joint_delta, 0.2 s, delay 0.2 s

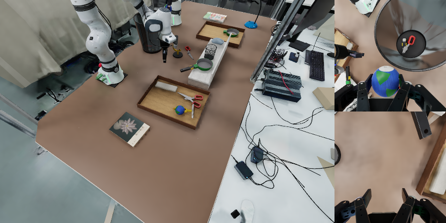R joints 26 -3 17 -151 1 146 17, 308 -239 112, -1 -1 -100, 43 -90 1, 72. L joints -33 -20 -32 -131 -23 128 89, 183 29 350, 1 -31 -95, -63 74 -25, 63. Camera 839 -1129 866, -29 49 -82, 87 49 -1

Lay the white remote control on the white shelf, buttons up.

R458494457480505516459499 L482560437585600409495460
